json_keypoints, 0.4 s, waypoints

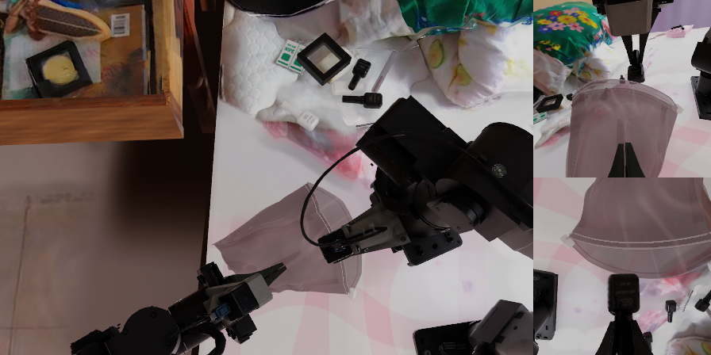R 167 -165 187, 3 12 -99, 97 25 5, 14. L 138 -17 155, 38 -91 -14, -92 -36 -16, 3. Camera 67 7 815, 29 -4 -96, -15 -99 0
{"right": {"points": [164.4, -179.0, 306.0, 151.1, -169.4, 186.0, 183.8, -161.0, 187.8]}, "left": {"points": [92.6, 93.0, 171.7, 127.7, -20.8, 153.2, 149.2, -12.4, 156.9]}}

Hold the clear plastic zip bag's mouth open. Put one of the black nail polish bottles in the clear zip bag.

{"right": {"points": [160.8, -134.8, 284.8, 158.3, -123.2, 165.0, 177.8, -119.0, 166.7]}, "left": {"points": [92.8, 95.5, 169.5, 130.0, -17.1, 148.8, 148.4, -9.8, 151.6]}}
